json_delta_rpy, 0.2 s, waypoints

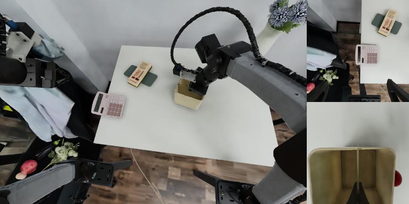R 383 -87 106, 8 26 -96, 95 -31 0, 2. L 272 358 310, 44 0 -90, 3 -100 1, 93. Camera 97 12 614, 38 10 -92, 12 -99 -6

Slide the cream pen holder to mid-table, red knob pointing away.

{"right": {"position": {"x": -1.9, "y": 33.9, "z": 9.9}, "rotation": {"roll": 3.0, "pitch": -0.6, "yaw": 11.8}, "grip": 0.00}, "left": {"position": {"x": 0.0, "y": 0.0, "z": 0.1}}}
